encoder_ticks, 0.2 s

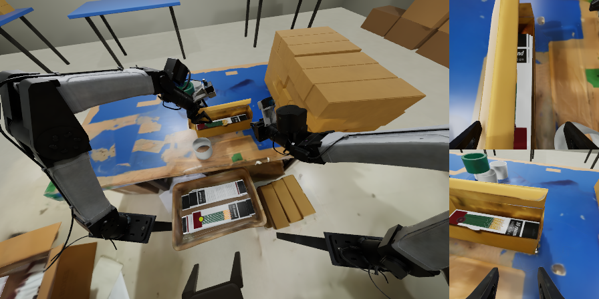R joints 42 109 59 25 11 5, 413 -70 129, 79 45 -43, 50 -87 0, 43. L joints -20 120 99 -40 30 44, 450 145 135, 22 -61 -76, -95 -32 -3, 89. Camera 31 17 528, 52 8 -85, 8 -100 -4
2526,3292,2719,2329,2175,2104,43,1818,3415,3173,1596,2387,2546,89

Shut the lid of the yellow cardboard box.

2526,3292,2719,2329,2175,2104,43,1804,3400,3156,1613,2378,2527,89
